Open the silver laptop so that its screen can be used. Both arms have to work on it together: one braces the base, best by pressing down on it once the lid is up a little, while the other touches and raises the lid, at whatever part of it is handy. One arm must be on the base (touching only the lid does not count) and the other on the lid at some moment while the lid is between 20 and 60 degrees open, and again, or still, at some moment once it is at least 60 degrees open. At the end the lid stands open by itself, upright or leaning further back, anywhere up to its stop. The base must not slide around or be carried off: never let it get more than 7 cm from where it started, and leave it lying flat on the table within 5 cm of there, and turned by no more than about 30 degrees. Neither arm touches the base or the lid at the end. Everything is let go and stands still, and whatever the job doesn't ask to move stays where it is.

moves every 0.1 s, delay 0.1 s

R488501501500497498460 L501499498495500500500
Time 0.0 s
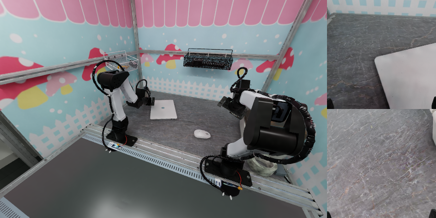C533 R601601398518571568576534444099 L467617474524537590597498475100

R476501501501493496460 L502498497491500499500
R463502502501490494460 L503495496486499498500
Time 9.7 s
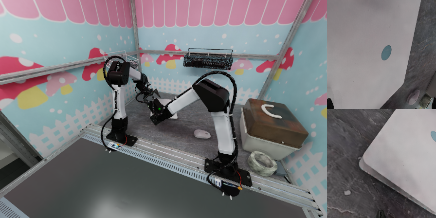C533 R491626414479564574581468550000 L479618466566575500574434512100

L490507504508503488500
L500507502507503486500
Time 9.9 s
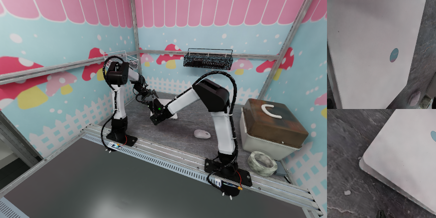C533 R491626414479564574581468550000 L476620466570571502571430511100

L509504503506503485500
L525497506507503486500
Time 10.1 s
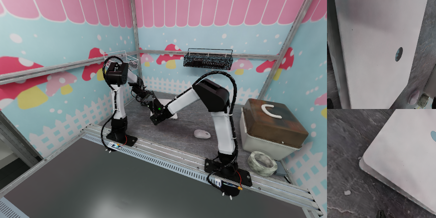C533 R491626414479564574581468550000 L476622466573568502568427511100

L534492506507503487500
R498500500 L533476506507504488500
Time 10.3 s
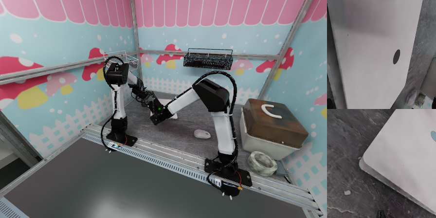C533 R491626414479564574581468550000 L480622466577564503564423508100

R495501501 L527462506507504489500
R495501501 L519461507506503489500
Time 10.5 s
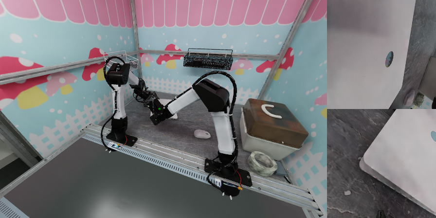C533 R490626415479564574581468550000 L481622466577564503563423509100

R494502503 L522447507508504488500
R494504506 L526433507509505487500
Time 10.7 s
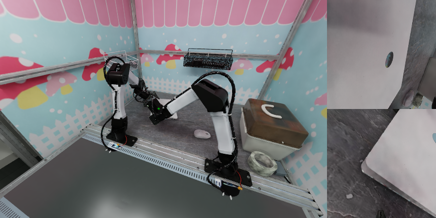C533 R489626415479564574581468550000 L481622466577564503563423510100

R494504508 L528426506510506486500
R497504505 L527432505512506486500
